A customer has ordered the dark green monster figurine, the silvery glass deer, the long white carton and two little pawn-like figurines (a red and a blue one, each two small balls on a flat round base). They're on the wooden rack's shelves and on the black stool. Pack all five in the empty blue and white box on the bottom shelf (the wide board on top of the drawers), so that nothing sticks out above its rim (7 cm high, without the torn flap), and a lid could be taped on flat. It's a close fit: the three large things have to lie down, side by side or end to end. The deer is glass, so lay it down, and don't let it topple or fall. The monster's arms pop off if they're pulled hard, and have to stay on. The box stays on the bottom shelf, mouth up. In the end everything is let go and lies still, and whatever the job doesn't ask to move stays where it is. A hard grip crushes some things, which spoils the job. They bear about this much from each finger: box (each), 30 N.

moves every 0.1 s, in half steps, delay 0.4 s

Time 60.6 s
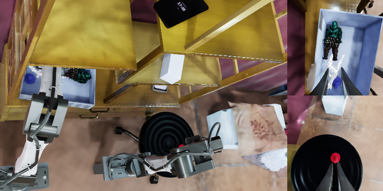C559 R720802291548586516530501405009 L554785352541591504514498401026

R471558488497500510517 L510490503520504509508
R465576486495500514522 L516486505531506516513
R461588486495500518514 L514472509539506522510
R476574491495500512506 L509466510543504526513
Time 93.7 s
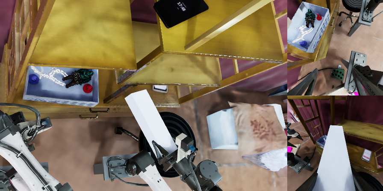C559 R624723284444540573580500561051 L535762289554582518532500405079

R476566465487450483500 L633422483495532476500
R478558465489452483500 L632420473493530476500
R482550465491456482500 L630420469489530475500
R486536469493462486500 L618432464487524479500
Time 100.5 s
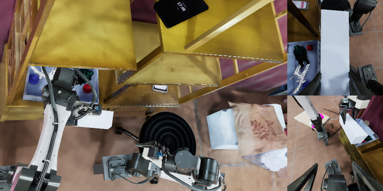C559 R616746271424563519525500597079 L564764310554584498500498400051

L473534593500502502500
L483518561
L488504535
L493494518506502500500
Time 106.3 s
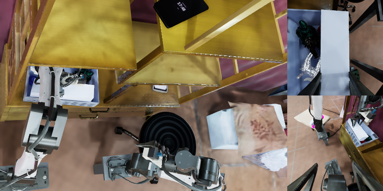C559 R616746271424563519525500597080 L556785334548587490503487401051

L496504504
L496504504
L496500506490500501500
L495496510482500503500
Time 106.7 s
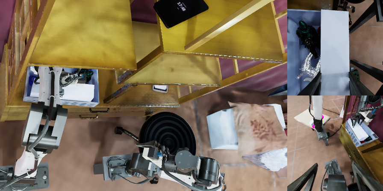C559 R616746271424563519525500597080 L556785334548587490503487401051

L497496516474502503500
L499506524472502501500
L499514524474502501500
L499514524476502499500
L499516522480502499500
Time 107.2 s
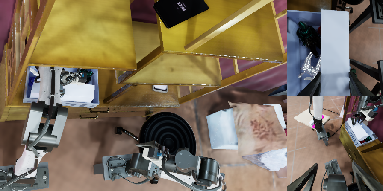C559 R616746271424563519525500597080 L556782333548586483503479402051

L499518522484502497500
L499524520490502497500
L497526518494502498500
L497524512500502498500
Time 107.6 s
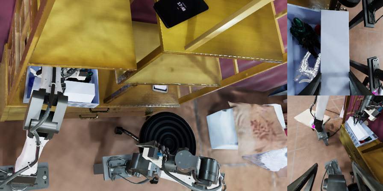C559 R616746271424563519525500597080 L556782334547583471503465406051

L498524508504502498500
L495524510510502499500
L496522508516502499500
L493516514526502501500
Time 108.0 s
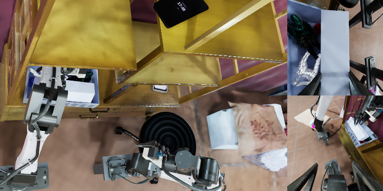C559 R616746271424563519525500597080 L557784335547582466503460409051

L500500500500500500500
L500500500500500500500
L500504506
L500510508
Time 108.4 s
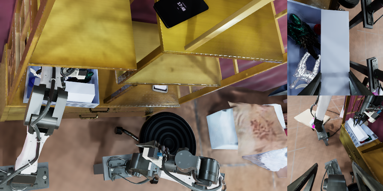C559 R616746271424563519525500597080 L557785334548582471503465406051

L500508504
L500508504
L498496504510502501500
L496482504520502503500
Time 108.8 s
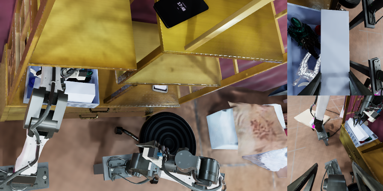C559 R616746271424563519525500597080 L557784334549583472503466406051

L494462498534502502500
L492448494542502502500
R489484511496510498495 L491446480544500502500
R479468523494518498495 L492454470542500502500
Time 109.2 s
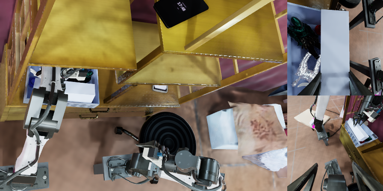C559 R616746271424563519525500597080 L557785334549583474503468405051

R460466544487534489492 L490470427530500504500
R447472559483546481492 L491480395522500505500
R434476579479560477492 L486490377518500505500
R427476590479566479492 L484492375518500505500
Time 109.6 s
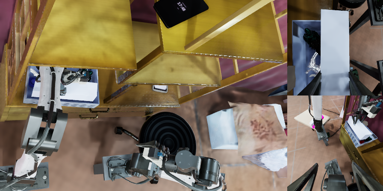C559 R614743271425563520526501596076 L557776332550587496502494400051

R423476600481572483492 L476498377516500505500
R421476602485572487492 L468504380516500505500
R418480608486576493492 L467508394512502505500
R420482614490578497492 L464508414512502505500
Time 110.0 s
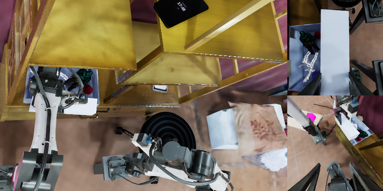C559 R603739281441575528549506587064 L555772311549587507503506400051

R426494614490580501492 L476508455508502504500
R430502611492580506492 L487506483504504502500
R443520597492580506492 L494506500
R453536588490580503492 L496506500
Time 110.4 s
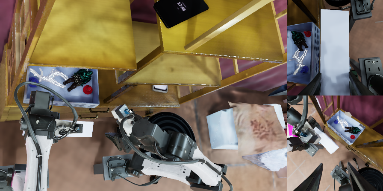C559 R586737297460584537576507565053 L551772291549586515504515401051

R464570576488580495492 L496506500
R472594569487578489492 L496506500
R482616569487576481492 L498506502
R488624571487574477492
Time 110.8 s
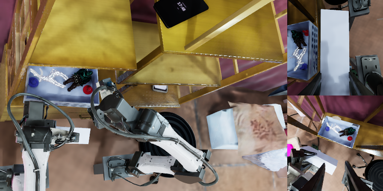C559 R574742312477588541594509533041 L550772289548586517503518402051

R498602578489574487492
R504578582488574495492
R510538575490568507492
R511520561489560515492
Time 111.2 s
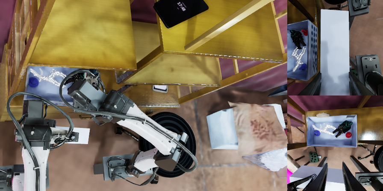C559 R568761322501594534600499497029 L550773289548586516502517401051

R510542531491540514492
R509570510492526506493
R510566495492514498494
R515548489490508493495
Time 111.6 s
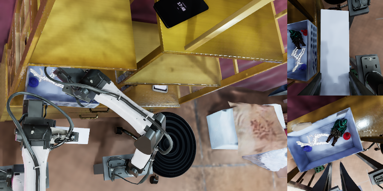C559 R568772335512596525593498464018 L550773289548586515502516401051

R514526495496506496495
R512520497498506496495
R516518495496504494500
R514516497498504494500
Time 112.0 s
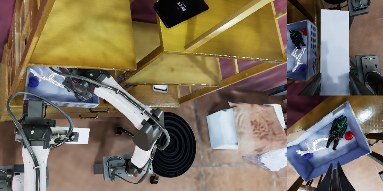C559 R568778337510597521590500456008 L550773289548586515502516401051

R512512497498504494500
R510510499
R506506500500502496506
R506506500
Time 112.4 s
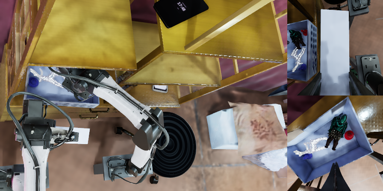C559 R569779336511597520589500455000 L550773289548586515502516401051

R504502502
R504502502
hold
hold
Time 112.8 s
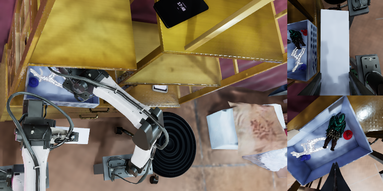C559 R569780336512597519588499453000 L550773289548586515502516401051

hold
hold
hold
R508518502502500502500
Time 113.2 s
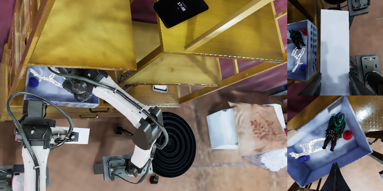C559 R570781336512597520588498453000 L550773289548586515502516401051

R518538503
R524550501
R522544501
R512536501502496504500
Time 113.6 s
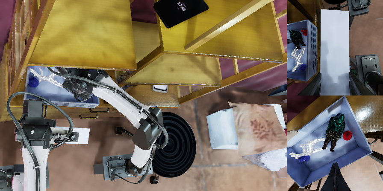C559 R570782336513597520588498453000 L550773289548586515502516401051

R506534498502494504500
R498524502502494504500
R494520502
R481502513504496506500
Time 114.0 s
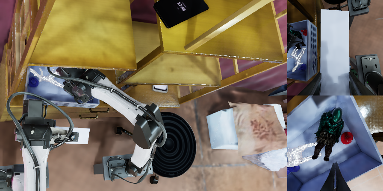C559 R574794336515597518587496451000 L550773289548586515502516401051

R473490521504496506500
R471488525504496506500
R467484528504496506500
R469484524504496506500
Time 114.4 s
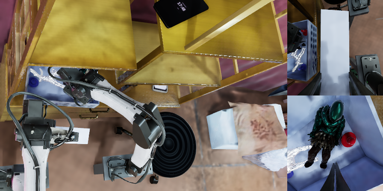C559 R574798337513597520588498452000 L550773289548586515502516401051

R469486524504496506500
R481494513500496502500
R490500505
R488476507504496506500
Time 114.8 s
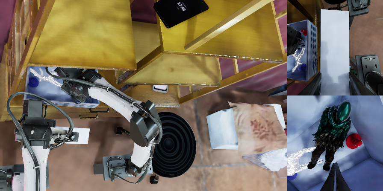C559 R571798339513597520587499452000 L550773289548586515502516401051

R483450511508496508500
R486440509508496508500
R484430509507496510500
R486420503507496510500
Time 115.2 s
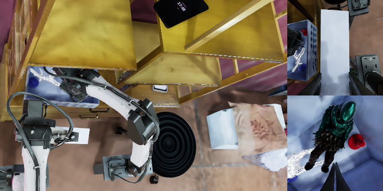C559 R571799340514597519587497452000 L550773289548586515502516401051

R488410499507496510500
R486404497507496510500
R484404497507496510500
R480424501507496510500
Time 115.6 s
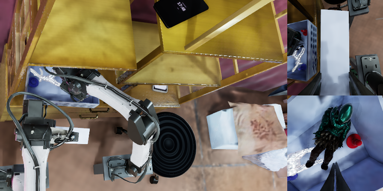C559 R572796339516597517587494452000 L550773289548586515502516401051

R480442505509496512500
R480454505509496512500
R482456503507496510500
R482456503507496510500
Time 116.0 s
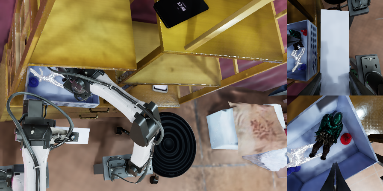C559 R573789338517597516587492452000 L550773289548586515502516401051

R482456503509496512500
R486464503507498510500
R490476501504498506500
R492492500
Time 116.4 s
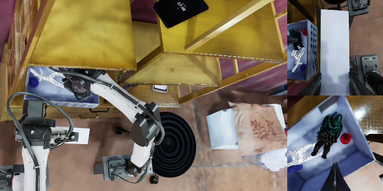C559 R573787338517597516587493452000 L550773289548586515502516401051

R494502496
R496504496
R496504496
R498504496
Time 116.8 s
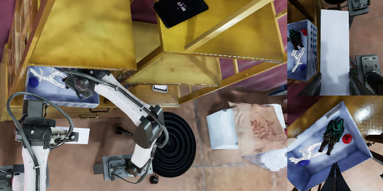C559 R572782339512597520588499452000 L550773289548586515502516401051

R498504498
R500504498
R498504498
R498506498
R498506498
R500504500
R500504500
R500504500
R500504500
R500504500
R500504500
R500504500
R508538496
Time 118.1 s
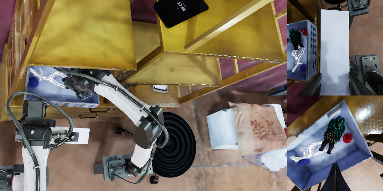C559 R571781339512597520588499452000 L550773289548586515502516401051

R516572491496500496500
R527594483492500492500
R529592483491500490500
R523580489492500492500
R520570491494500494500
R508544504498502498500
R497522516500502500500
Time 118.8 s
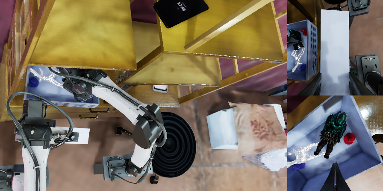C559 R572792338513597519588498453000 L550773289548586515502516401051

R493512520
R489504523
R489502523
R491502524
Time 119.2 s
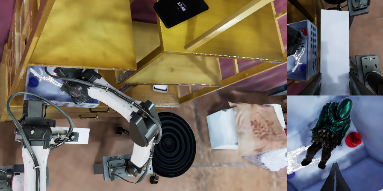C559 R572799338514597518588496453000 L550773289548586515502516401051

R495498520
R499492516504502502500
R506480508
R510468505
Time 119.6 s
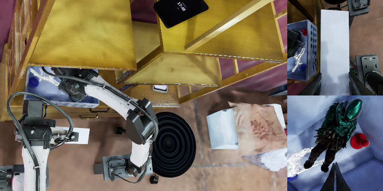C559 R569799340513597518589497454000 L550773289548586515502516401051

R512446499
R512422495506502504500
R506396494508502508500
R502382496509504510500
R500412502509504510500
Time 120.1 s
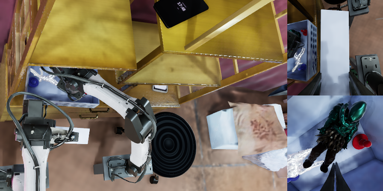C559 R570799340515597517589494454000 L550773289548586515502516401051

R498446504510504508500
R500472502506504506500
R502478500506504504500
R502478502506504504500
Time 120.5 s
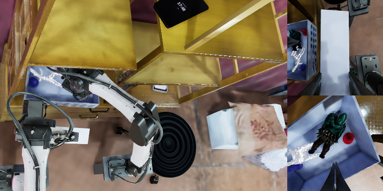C559 R571786338515597517589495454000 L550773289548586515502516401051

R502478502506504504500
R502480502506502504500
R502482502504502504500
R502492500
hold
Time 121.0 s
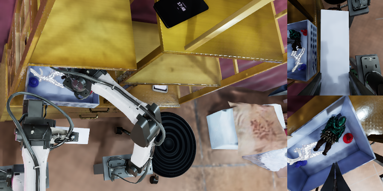C559 R571784339514597518588496454000 L550773289548586515502516401051

R502504500
R502504500
R502504500
R502504500
